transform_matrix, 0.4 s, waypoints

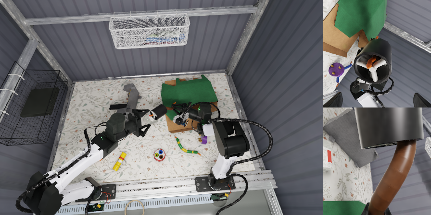R 392 -126 146, 51 86 -6, 36 -15 92, 15. L 291 14 225, 55 -76 -34, 53 0 85, 83. Camera -87 -37 962, 51 -2 -86, -7 -100 -1
right matrix: -0.782 0.359 0.510 0.392 0.493 -0.146 0.858 -0.126 0.382 0.922 -0.062 0.146; gripper: 0.015
left matrix: 0.649 0.529 0.548 0.291 0.647 -0.003 -0.763 0.014 -0.402 0.849 -0.344 0.225; gripper: 0.083

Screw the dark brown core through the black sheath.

right matrix: -0.791 0.348 0.504 0.390 0.484 -0.149 0.862 -0.126 0.375 0.926 -0.050 0.151; gripper: 0.000
left matrix: 0.644 0.536 0.546 0.291 0.644 0.006 -0.765 0.016 -0.413 0.844 -0.342 0.228; gripper: 0.082
